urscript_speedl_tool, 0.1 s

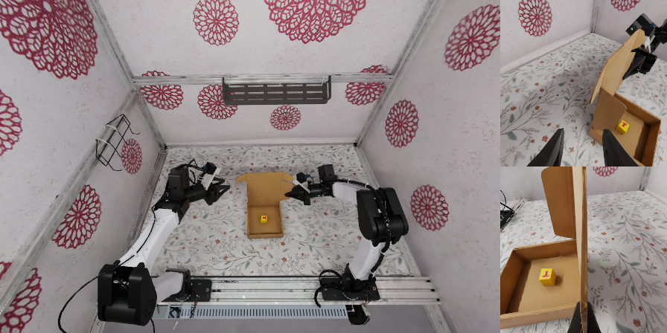R 147 778 474, -95 32 6, 8 7 99, 2. L -115 662 449, 76 37 53, 60 -8 -80, 39. Camera 891, -2 78 63, 100 2 0

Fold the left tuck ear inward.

speedl(in_tool([0.000, 0.000, 0.000, 0.00, 0.00, 0.00]), a=5) # right
rq_move(255) # right
speedl(in_tool([-0.004, -0.023, 0.009, -0.29, 0.02, 0.05]), a=5) # left
rq_move(144) # left
